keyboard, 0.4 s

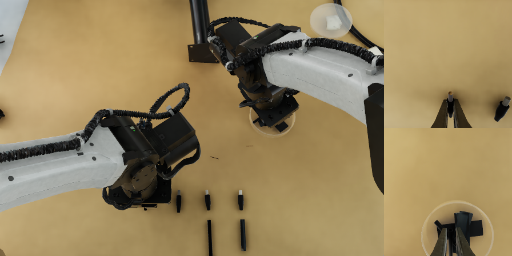R 152 680 338, 32 93 18, 52 -1 -86, 12. L -97 698 163, -3 100 -2, 100 3 1, 8. Camera 711, -1 92 40, 100 1 0

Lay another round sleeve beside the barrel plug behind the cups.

L> x4
